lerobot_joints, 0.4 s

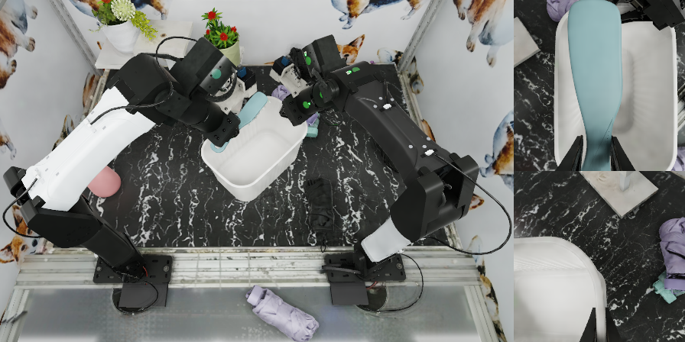R joints 23 90 88 -55 -18 -12, 338 -95 237, 35 49 -80, 70 -71 -13, 5. L joints -50 93 113 -81 -1 -4, 233 30 312, 34 -35 -87, -72 -69 0, 24. Camera -151 -31 835, 47 1 -88, -1 -100 -1
{"right_j1.pos": 23.3, "right_j2.pos": 89.8, "right_j3.pos": 88.0, "right_j4.pos": -54.8, "right_j5.pos": -18.3, "right_j6.pos": -12.4, "right_grip.pos": 6, "left_j1.pos": -49.9, "left_j2.pos": 92.8, "left_j3.pos": 112.9, "left_j4.pos": -81.0, "left_j5.pos": -1.4, "left_j6.pos": -3.7, "left_grip.pos": 27}

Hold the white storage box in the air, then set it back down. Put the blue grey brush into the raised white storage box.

{"right_j1.pos": 23.3, "right_j2.pos": 89.5, "right_j3.pos": 87.9, "right_j4.pos": -54.8, "right_j5.pos": -18.5, "right_j6.pos": -12.6, "right_grip.pos": 0, "left_j1.pos": -49.9, "left_j2.pos": 91.8, "left_j3.pos": 112.8, "left_j4.pos": -80.1, "left_j5.pos": -2.3, "left_j6.pos": -4.3, "left_grip.pos": 0}
